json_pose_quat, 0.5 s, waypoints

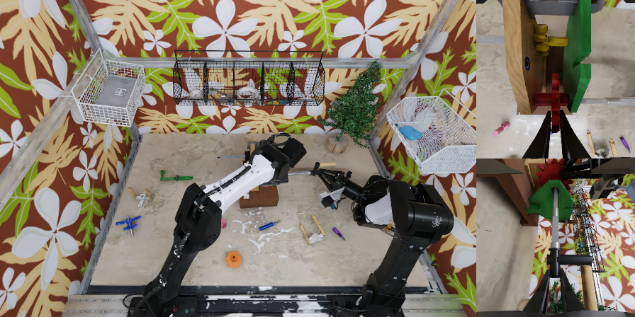R 419 -230 141, 66 75 -1, 0 1 100, 15. L 388 -26 160, 50 3 -87, 7 -100 1, 9. Camera -125 85 874, 64 -1 -77, -1 -100 0
{"right": {"position": [0.419, -0.230, 0.141], "rotation": [0.251, 0.247, 0.666, 0.658], "gripper": 0.015}, "left": {"position": [0.388, -0.026, 0.160], "rotation": [0.006, -0.965, -0.037, -0.258], "gripper": 0.009}}

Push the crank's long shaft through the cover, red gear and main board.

{"right": {"position": [0.416, -0.211, 0.138], "rotation": [0.238, 0.254, 0.667, 0.659], "gripper": 0.000}, "left": {"position": [0.387, -0.025, 0.160], "rotation": [0.007, -0.965, -0.037, -0.258], "gripper": 0.000}}
